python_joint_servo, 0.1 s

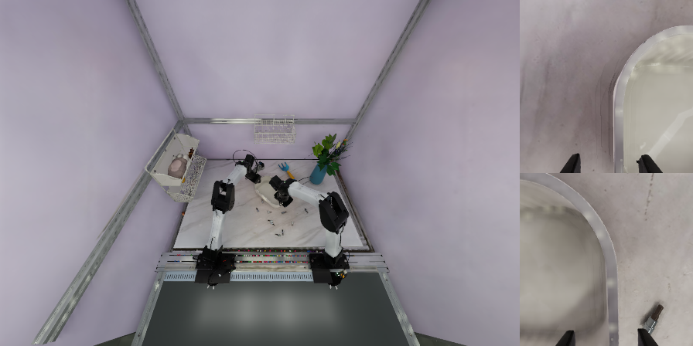R joints 39 112 85 -57 11 86, 327 -83 71, 20 -9 -98, -73 -68 -9, 42. L joints -17 136 119 -51 19 23, 505 82 66, 22 -42 -88, -71 -69 15, 42. Camera -127 70 919, 63 0 -77, 0 -100 0
right.servo_j([0.686, 1.953, 1.490, -0.991, 0.199, 1.493])
right.gripper.move(0.042)
left.servo_j([-0.300, 2.382, 2.075, -0.890, 0.325, 0.395])
left.gripper.move(0.042)

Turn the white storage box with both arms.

right.servo_j([0.680, 1.963, 1.445, -0.938, 0.199, 1.469])
left.servo_j([-0.317, 2.402, 2.081, -0.859, 0.315, 0.376])
